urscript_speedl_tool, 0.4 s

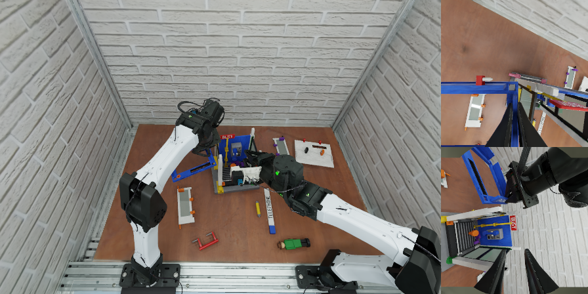R 96 598 433, -53 26 81, 7 -93 35, 29. L -50 653 536, 1 88 48, 93 -19 33, 6. Camera 897, 1 78 62, 100 -1 0

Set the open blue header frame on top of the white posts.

speedl(in_tool([0.102, -0.041, 0.027, -0.14, 0.23, -0.34]), a=5) # right
rq_move(174) # right
speedl(in_tool([0.003, -0.004, -0.006, -0.02, 0.01, 0.00]), a=5) # left
rq_move(255) # left
